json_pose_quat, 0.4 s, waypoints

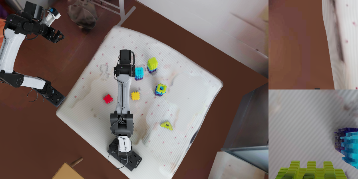R 362 -47 179, 29 24 -93, 63 -78 0, 49. L 274 352 315, 48 0 -88, 0 -100 0, 94. Camera 30 -353 1234, 25 18 -95, 60 -80 0
{"right": {"position": [0.362, -0.047, 0.179], "rotation": [0.064, -0.926, -0.326, -0.179], "gripper": 0.049}, "left": {"position": [0.274, 0.352, 0.315], "rotation": [0.002, 0.968, -0.002, 0.250], "gripper": 0.094}}

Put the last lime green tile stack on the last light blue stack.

{"right": {"position": [0.392, -0.095, 0.200], "rotation": [0.063, -0.928, -0.314, -0.189], "gripper": 0.032}, "left": {"gripper": 0.095}}
